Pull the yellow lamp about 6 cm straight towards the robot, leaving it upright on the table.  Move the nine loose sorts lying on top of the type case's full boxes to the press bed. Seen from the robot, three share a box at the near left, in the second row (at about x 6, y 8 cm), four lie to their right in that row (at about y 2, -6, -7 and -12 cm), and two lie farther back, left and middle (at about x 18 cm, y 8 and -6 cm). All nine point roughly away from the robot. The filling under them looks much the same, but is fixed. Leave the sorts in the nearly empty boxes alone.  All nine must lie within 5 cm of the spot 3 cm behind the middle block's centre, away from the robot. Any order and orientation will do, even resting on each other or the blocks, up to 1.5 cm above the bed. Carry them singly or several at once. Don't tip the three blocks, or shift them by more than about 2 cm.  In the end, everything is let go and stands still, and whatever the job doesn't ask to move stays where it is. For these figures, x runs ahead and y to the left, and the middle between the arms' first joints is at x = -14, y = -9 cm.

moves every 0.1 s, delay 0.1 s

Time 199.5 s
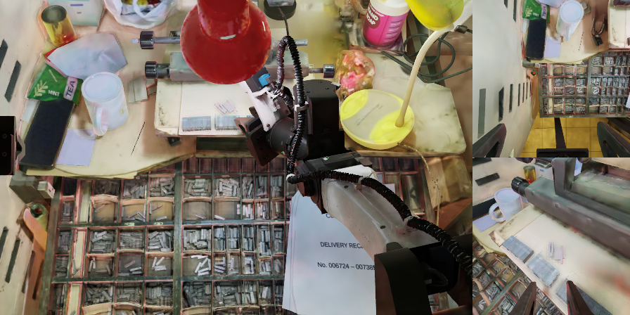C560 R510669364444547568576498565030 L421633330499590544600500502094

R511489470507498501500
R507487481508498501500
R504486487508497501500
R502483494508497502500
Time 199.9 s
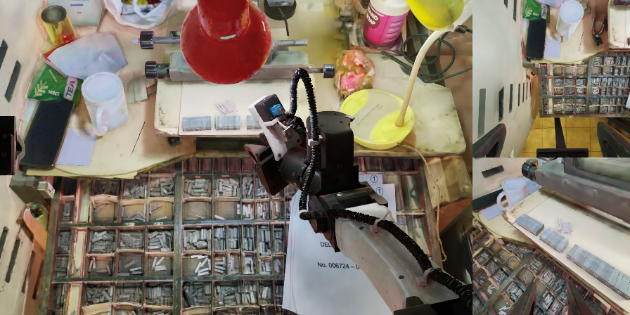C560 R514672356444547568577498564030 L421633330499590544600500502094

R501481499508497502500
R500480501508498502500
R500480501508498501500
R500481500507498501500
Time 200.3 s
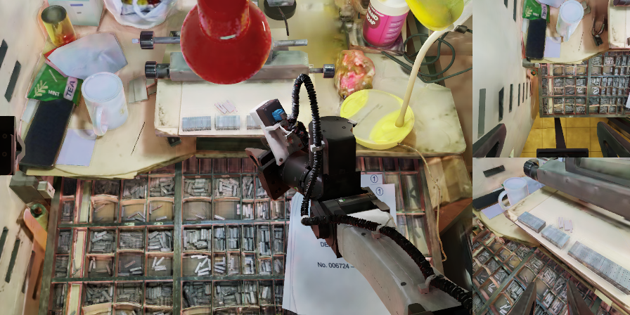C560 R514672355444547569577498564030 L421633330499590544600500502094

R500482500507498501500
R500482500507498501500
R500482500507498501500
R500482500507498501500
R500482500507498501500
R500484500506498501500
R500490501504498501500
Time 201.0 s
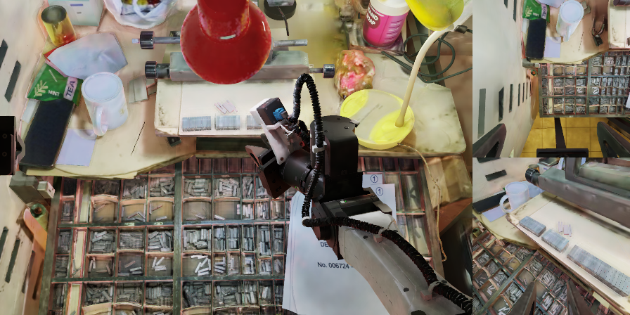C560 R514668355443543570576496565030 L421633330499590544600500502094

R500496500
hold
hold
hold
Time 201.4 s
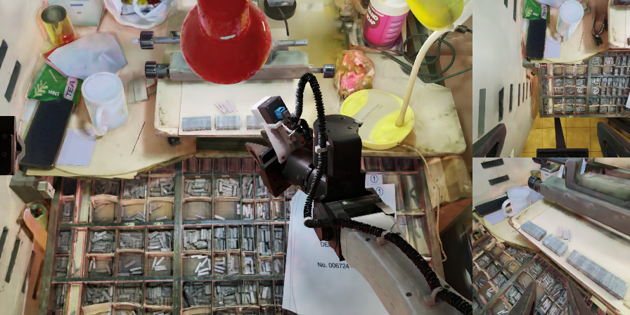C560 R514667355442542570576495565030 L421633330499590544600500502094

hold
hold
hold
hold
hold
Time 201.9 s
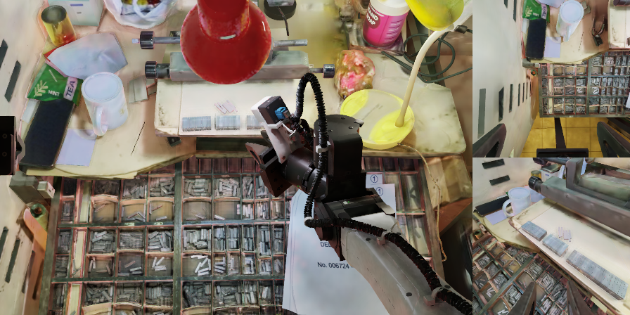C560 R514667355442542570575495565030 L421633330499590544600500502094

hold
hold
hold
hold
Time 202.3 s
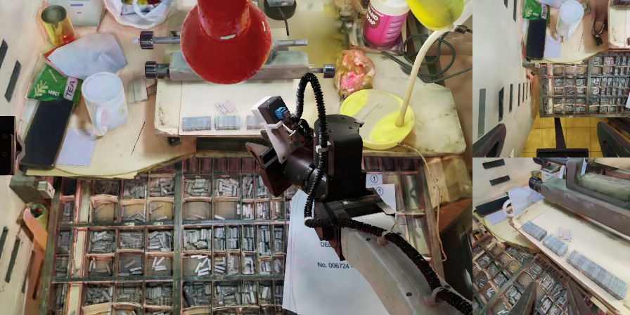C560 R514667355442542570575495566030 L421633330499590544600500502094

hold
hold
hold
hold
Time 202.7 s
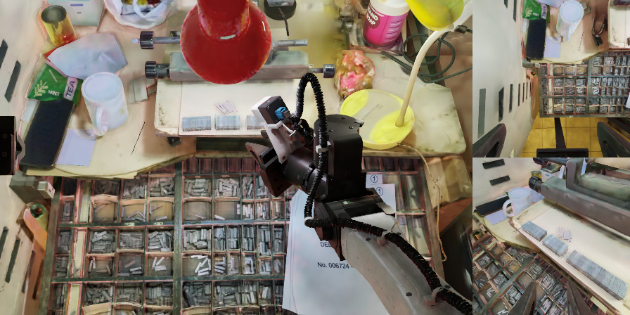C560 R514667355442542570575495566030 L421633330499590544600500502094

done
